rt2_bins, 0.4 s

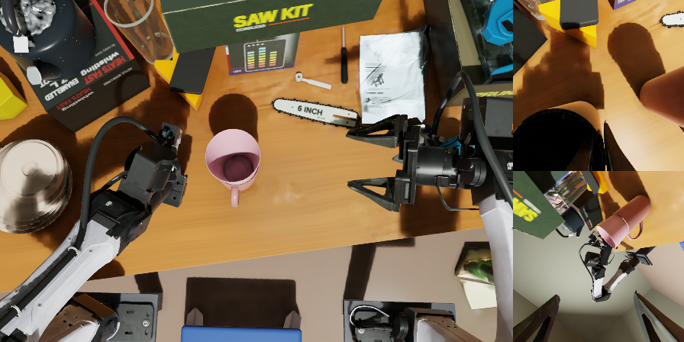R 277 -151 286, 13 93 -33, -64 -18 -75, 91. L 301 173 83, 53 -11 -84, -26 -97 -3, 11. Camera 109 -3 954, 22 1 -98, 3 -100 0

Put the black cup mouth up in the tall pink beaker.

0 128 128 128 128 128 128 0 127 128 154 128 128 128 255
